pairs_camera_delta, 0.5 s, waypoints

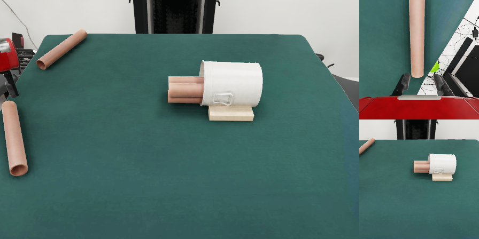R -340 -47 546, -4 73 68, -88 29 -37, 41. Camera 404, 3 -73 -68

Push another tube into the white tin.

position x=+2 y=+24 z=+20 rotation rx=+0.0 ry=+0.1 rz=-0.1 grip=+1
